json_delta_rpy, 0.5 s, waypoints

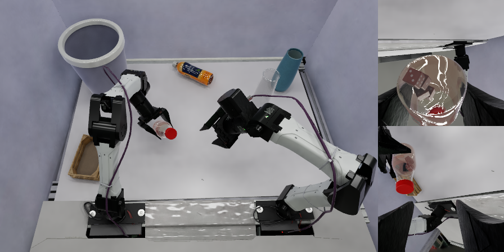R 211 -30 231, 41 39 -83, -52 -64 -56, 59. L 288 134 111, -46 -52 -72, 65 -75 12, 60. Camera -171 49 956, 50 -1 -87, -2 -100 0

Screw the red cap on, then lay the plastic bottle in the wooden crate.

{"right": {"position": {"x": -12.3, "y": -17.2, "z": -1.0}, "rotation": {"roll": -0.9, "pitch": 0.1, "yaw": 0.8}, "grip": 0.70}, "left": {"position": {"x": -25.5, "y": 163.9, "z": 6.5}, "rotation": {"roll": 19.6, "pitch": -26.0, "yaw": -28.2}, "grip": 0.65}}
